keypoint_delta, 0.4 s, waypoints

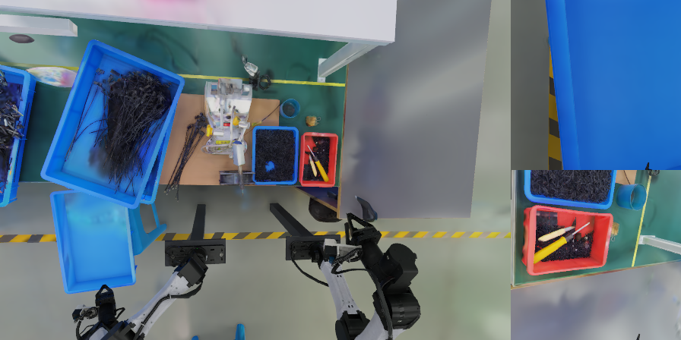R 386 765 -226, -16 79 59, -11 -61 79, 38. L -440 1261 -629, -32 90 29, 0 -31 95, 56. Camera 1099, 15 98 -10, 99 -15 0

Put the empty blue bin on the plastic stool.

R500500500501502497499497504 L503488490500507494505503483
